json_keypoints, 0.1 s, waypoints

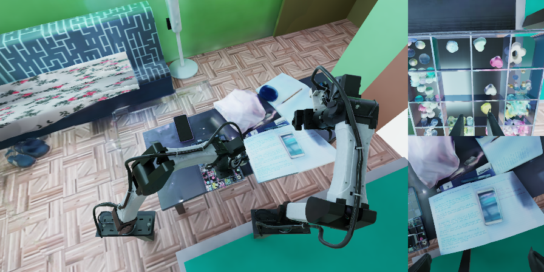R 277 -359 315, 48 -1 -88, 0 -100 2, 92. L 213 -85 28, 5 -17 -98, -96 -28 0, 21. Camera -140 1 926, 51 0 -86, -1 -100 0
{"right": {"points": [219.4, -357.7, 420.3, 277.1, -303.6, 314.2, 277.6, -415.3, 316.3]}, "left": {"points": [207.2, -65.5, 146.6, 193.5, -91.1, 28.4, 232.7, -79.8, 28.4]}}

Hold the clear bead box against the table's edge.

{"right": {"points": [219.4, -357.7, 420.4, 277.2, -303.5, 314.3, 277.6, -415.3, 316.4]}, "left": {"points": [207.5, -64.0, 140.1, 194.3, -88.7, 21.6, 233.1, -76.8, 21.8]}}
